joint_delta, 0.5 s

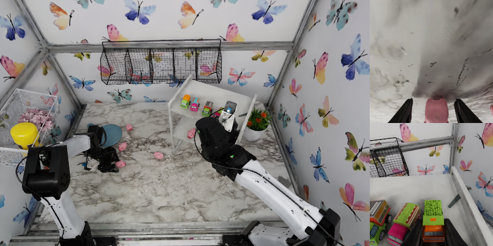R joints 41 71 69 -24 63 25, 334 -219 357, 88 -42 -21, -44 -90 -4, 26. L joints 2 110 67 -44 20 -99, 340 262 18, 5 -34 -94, 98 19 -1, 53. Camera -122 -61 893, 63 -1 -77, -1 -100 0

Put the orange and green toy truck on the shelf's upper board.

R498490489495505493497 L494502501510505500501
